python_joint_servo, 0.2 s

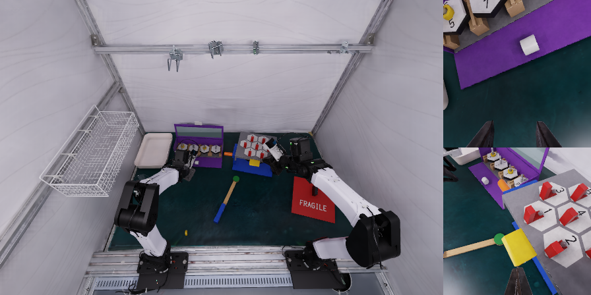R joints 14 79 63 -26 -27 -24, 361 -141 228, 55 60 -58, 74 -68 0, 0. L joints -11 97 56 -13 -7 21, 416 248 78, 60 1 -80, -39 -87 -31, 37. Camera -133 64 887, 66 -1 -75, -2 -100 0
right.servo_j([0.236, 1.370, 1.102, -0.447, -0.476, -0.416])
right.gripper.move(0.000)
left.servo_j([-0.193, 1.700, 0.984, -0.226, -0.130, 0.368])
left.gripper.move(0.037)

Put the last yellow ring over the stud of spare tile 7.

left.servo_j([-0.247, 1.617, 0.953, -0.391, -0.172, 0.444])
left.gripper.move(0.042)
